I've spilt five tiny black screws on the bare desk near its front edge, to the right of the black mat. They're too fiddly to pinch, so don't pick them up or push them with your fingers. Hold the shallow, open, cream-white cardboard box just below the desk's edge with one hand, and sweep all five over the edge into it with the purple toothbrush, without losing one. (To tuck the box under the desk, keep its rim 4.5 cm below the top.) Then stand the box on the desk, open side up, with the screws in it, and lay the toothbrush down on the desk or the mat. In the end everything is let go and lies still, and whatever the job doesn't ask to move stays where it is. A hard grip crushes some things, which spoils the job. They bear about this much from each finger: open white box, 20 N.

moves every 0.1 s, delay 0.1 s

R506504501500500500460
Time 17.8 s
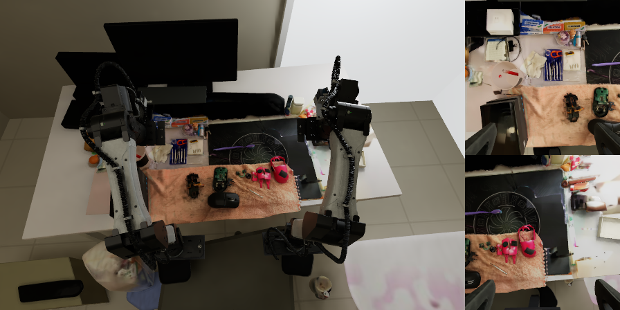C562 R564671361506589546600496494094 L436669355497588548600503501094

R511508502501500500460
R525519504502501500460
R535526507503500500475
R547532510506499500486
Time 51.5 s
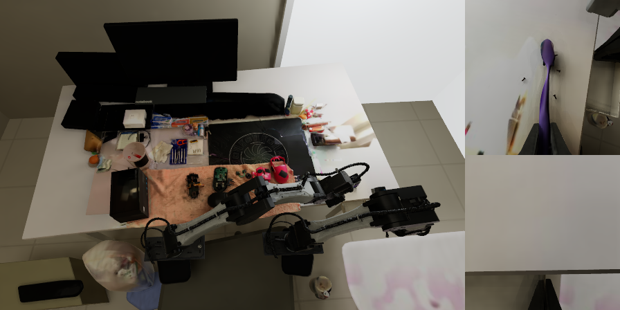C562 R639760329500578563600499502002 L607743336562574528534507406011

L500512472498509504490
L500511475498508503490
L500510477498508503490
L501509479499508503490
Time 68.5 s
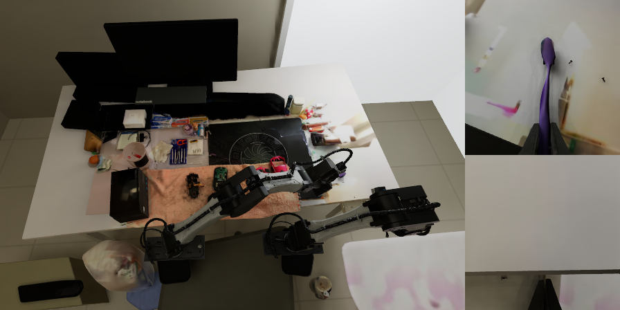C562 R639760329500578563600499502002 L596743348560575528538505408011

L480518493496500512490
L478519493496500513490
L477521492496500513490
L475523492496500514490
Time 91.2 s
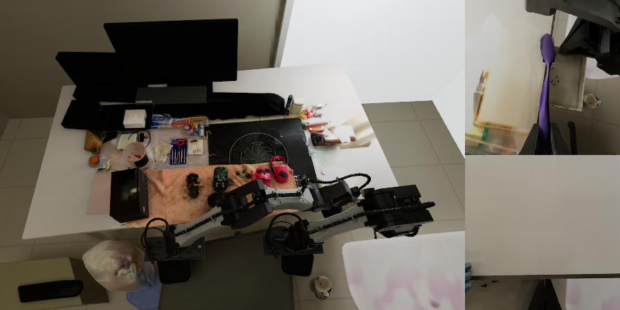C562 R629761328500578563600499502002 L601743325559579519524506403011

L494466491501501495490
L487454491501501496490
L483443500501499495490
L482438509501497495490
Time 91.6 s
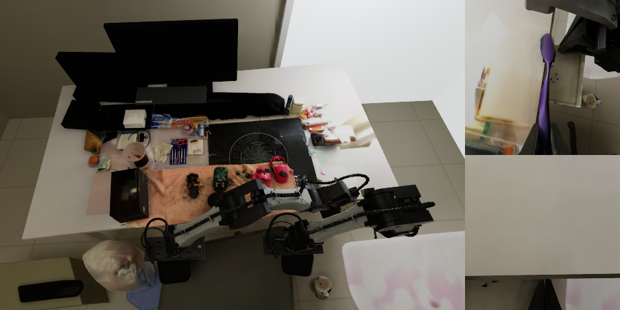C562 R629761328500578563600499502002 L599739324561577519524506403011

L475449531500493498490
L468465548499489502490
L460478565498486505490
L458481570498485506490
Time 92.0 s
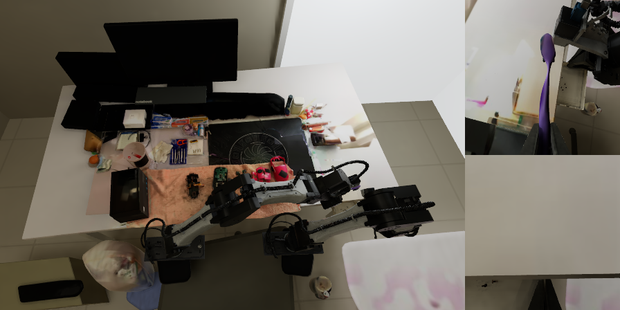C562 R629761328500578563600499502002 L596729333562575524530506405011

L466477554498488504490
L476472538499492502490
L486472516500496500490
L492477501
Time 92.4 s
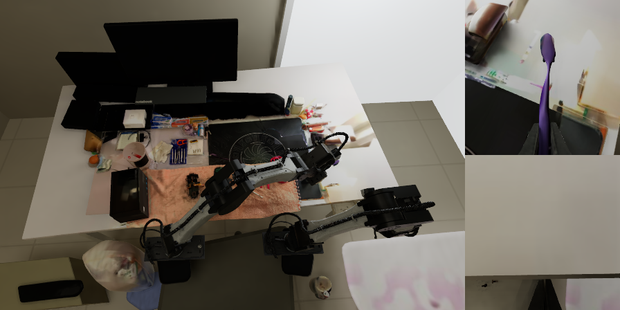C562 R629761328500578563600499502002 L585728354554578532544506410011

L494481494
L495480494
L495480494
L495479495
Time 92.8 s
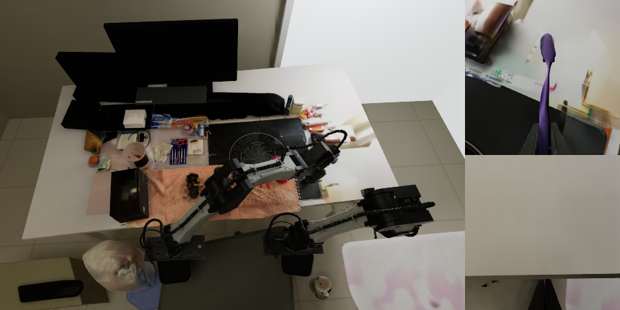C562 R629761328500578563600499502002 L584728355553578531545506411011

L496479495
L497479496
L498478496
L498478496
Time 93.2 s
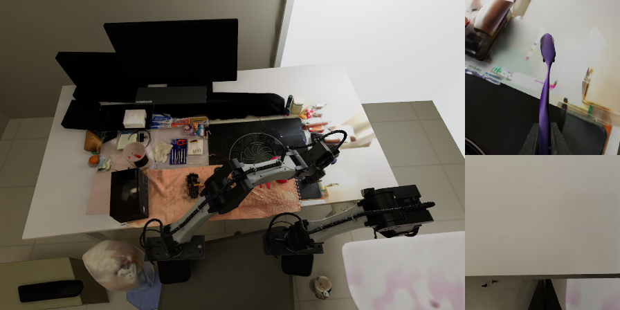C562 R629761328500578563600499502002 L583729355553579531544506411011

L498478496
L498478496
L498478496
L498478496
L498478496
L498478496
L499481497
L500489497
L500499497
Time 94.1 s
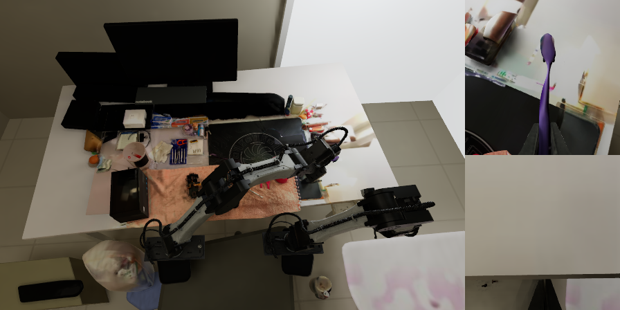C562 R629761328500578563600499502002 L583722355555577532545506411011

L500505497
L500506498
L500505498
L500505498
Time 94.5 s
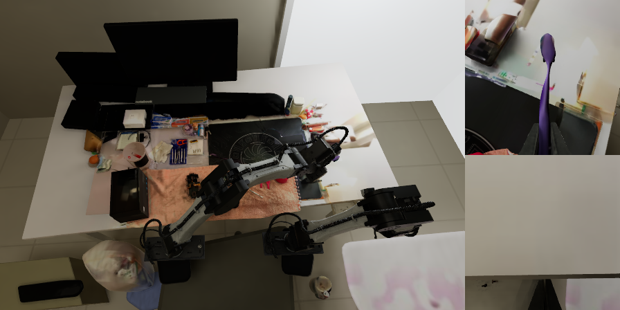C562 R629761328500578563600499502002 L583722354555577532544506411011

L500505498
L500505498
R500501497 L496504502
R500502495 L492503506499499501490
R501504487 L481501516499496501490
R501505479 L471499524499494501490
R501501472 L458501536498492501490
R501498469 L450502547498490501490
R500484477 L447508552499489500490
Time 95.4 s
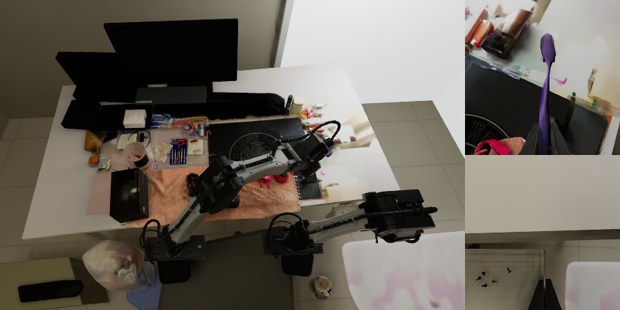C562 R630761321501578563600498501002 L573720362552578535551505414011

R500471485 L448512550499490500490
R499456491 L450514548500491499490
R502444493 L453513548501492497490
R502441493 L455511548501492496490
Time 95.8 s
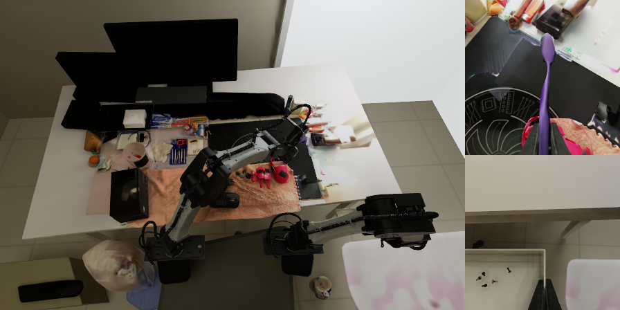C562 R630753319500578563600498502002 L556723375545580539561504421011

R499443493 L456510549502492496490
R495449496500500503500 L464515542502494496490
R493453499500500504500 L471521534502495497490
R494466510500500504500 L483532521502498497490
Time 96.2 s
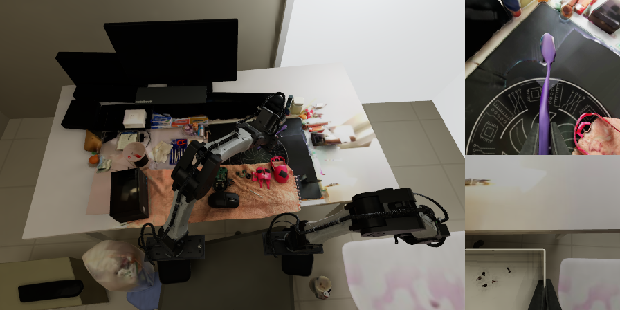C562 R632736319502578563600496503002 L540726389542580543570503428011

R496476521500500503500 L492542514
R502488535500501503500 L498548508
R508494545 L500552507
R518497550500503500500 L499551506
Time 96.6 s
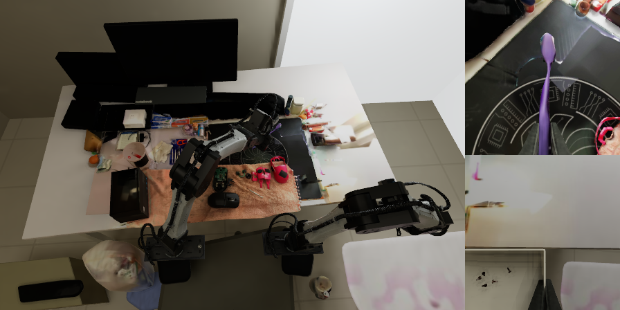C562 R629730326497578563600499506002 L537731392543578546571502429011

R528500552500505498500 L497547505
R530509548501505498500 L497538505
R529519542500506500500 L497532505
R523529528500506500500 L496529504
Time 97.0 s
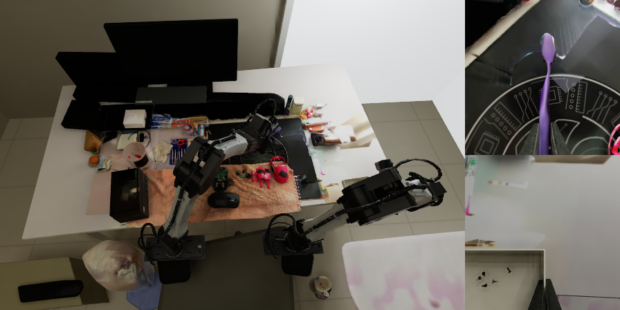C562 R631731344496578563600500507002 L538737393544577547570503429011

R521533519500506498500 L495530502
R519531510500505497500 L494531501498500502490
R513531505499504498500 L494532501497500502490
R509527502499503499500 L493532501497500502522
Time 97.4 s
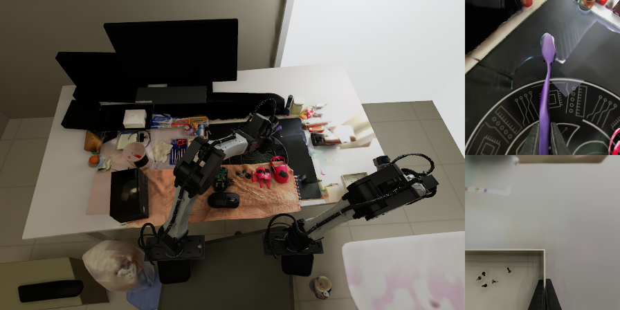C562 R635738349499577563600499504002 L538737393545576547570503429011

R506522501 L493532501497500502522
R506517501 L493527501497500502517
R505514501 L493522500497500503500
R504514500 L492509499497500503500
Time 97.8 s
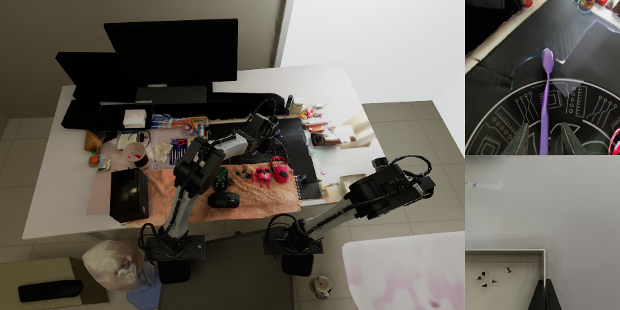C562 R635740349500577563600498503002 L538737393545576547570503429032

R502514500 L491496498497500503500
R502514500499501501516 L486483493497500502500
R502514500499501501516 L483467491
R502509500499501501509 L483464492
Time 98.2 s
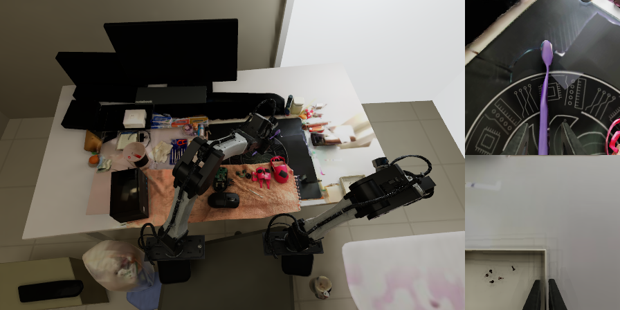C562 R636740349500577564600497503017 L536733391543578546570502429032

R502504500 L483475492
R502490499 L485499493497500503500
R503477498 L486517493494500505500
R504463491 L488523494494500505500
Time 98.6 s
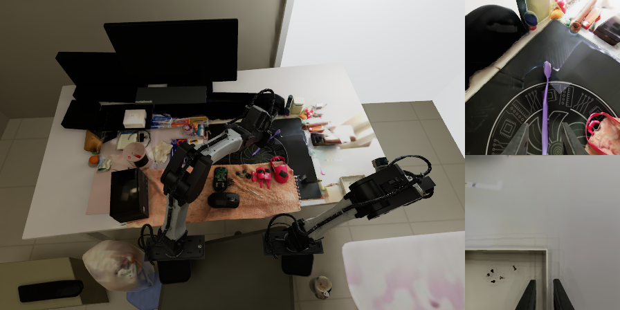C562 R635740349499577563600499503017 L535720390546574549571503429032

R508451485 L489521496495500504500
R508455483 L491519497496500503500
R507466480 L491519498496500503500
R503482485 L491519498496500503500
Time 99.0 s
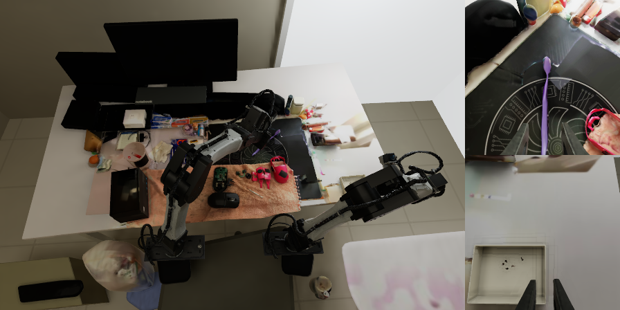C562 R636728347500578563600498502017 L535721390545575548571503429032

R501490491 L491519498496500503500
R503491496 L491519498496500503500
R506491497 L491519498496500503500
R508491497501500497500 L492518498497500503500
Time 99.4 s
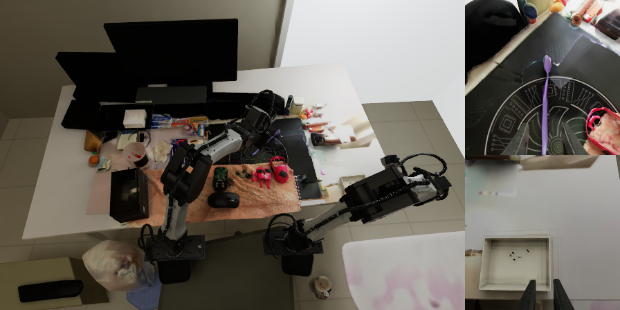C562 R635727344497578562600501503017 L533722389545576547571503429032

R508490498501500497500 L495514498497500502500
R509490498501500496500 L498510499
R509491498501500496500 L500508499
R509491498501500496500 L500508500
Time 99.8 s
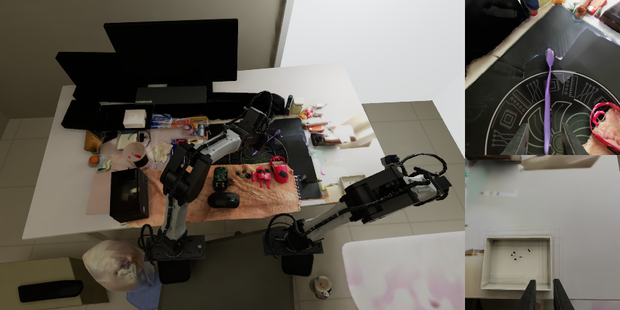C562 R635727344497578562600502503017 L532724389544577547571502429032

R509491498501500496500 L500508500
R509491498501500496500 L500508500
R509491498501500496500 L500508500
R509491498501500496500 L500508500
R508493498501500497500 L500508500
R505495497 L500507500
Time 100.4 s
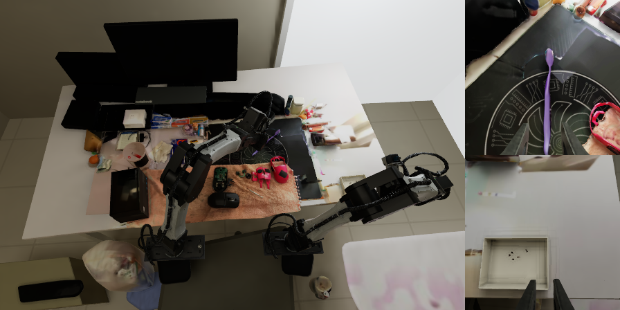C562 R636726344498578562600500503017 L532724389544577546571502429032

R502497498 L500507500
R501498499 L500506500
L500504500
R501498500 L500503500
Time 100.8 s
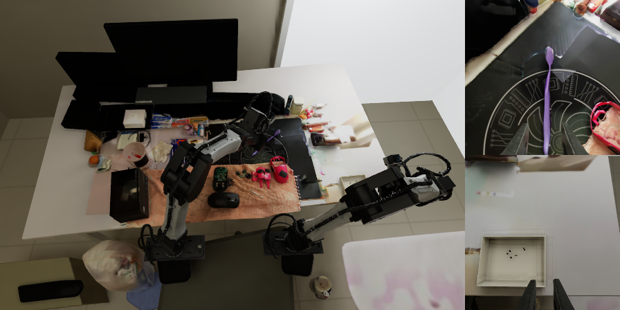C562 R637725344499578562600499503017 L532725389543578546571502429032

R501498500 L500503500
L500503500
L500503500
L500503500
L500503500
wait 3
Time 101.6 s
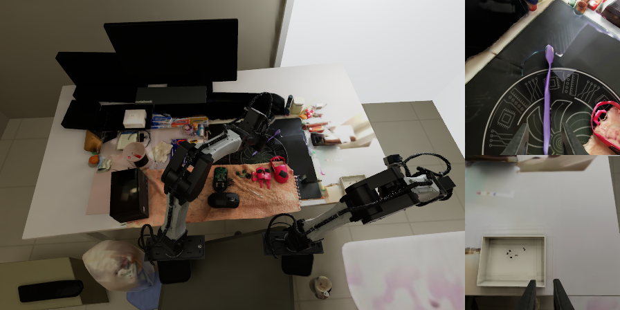C562 R637725344499578563600499503017 L532726389543578545571502429032

hold
hold
hold
hold
hold
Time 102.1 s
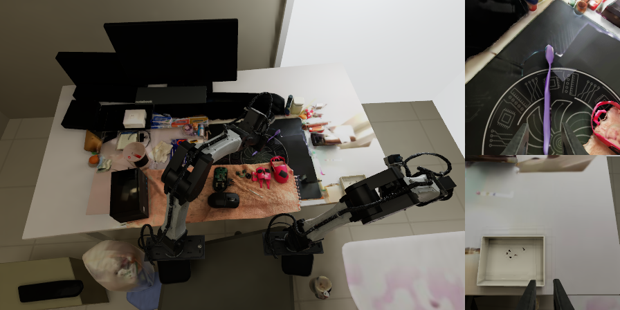C562 R637725344499578563600499503017 L532726389543578545571502429032

hold
hold
hold
hold
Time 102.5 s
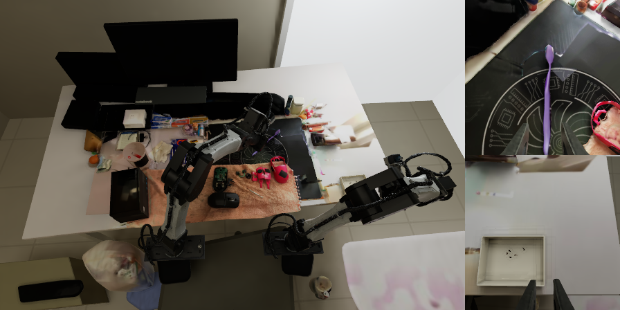C562 R637725344499578563600499503017 L532726389543578545571502429032

hold
hold
hold
hold
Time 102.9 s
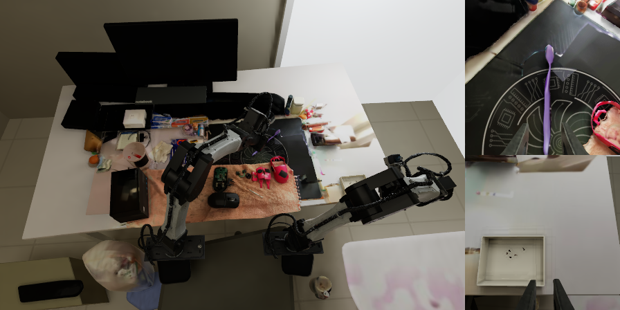C562 R637725344499578563600499503017 L532726389543578545571502429032

done
